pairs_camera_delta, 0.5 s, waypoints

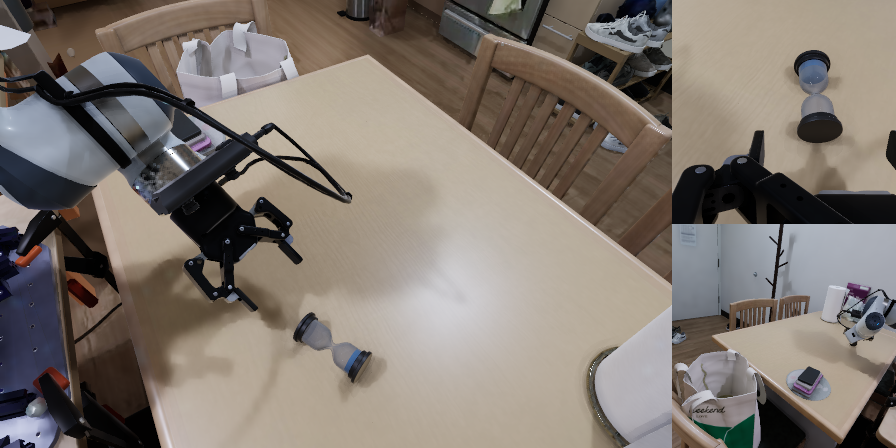R -77 83 514, 68 72 11, -59 63 -50, 88. Camera 533, -1 -63 -78

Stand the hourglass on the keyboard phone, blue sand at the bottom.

position x=-6 y=+9 z=+3 rotation rx=-0.2 ry=-0.8 rz=+0.5 grip=-1
